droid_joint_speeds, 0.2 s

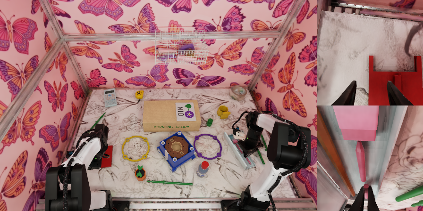R joints -15 106 65 -65 5 -30, 240 -380 21, -29 -2 -96, 28 -96 -7, 6. L joints 5 77 42 -55 -31 -92, 188 403 62, -5 50 -86, 99 11 1, 48. Camera -128 62 880, 64 1 -77, 0 -100 -1

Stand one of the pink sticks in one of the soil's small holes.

[-0.01, -0.62, 0.27, -0.54, 0.00, 0.03, 1.00, 0.00, 0.00, 0.00, 0.00, 0.00, 0.00, 0.49]
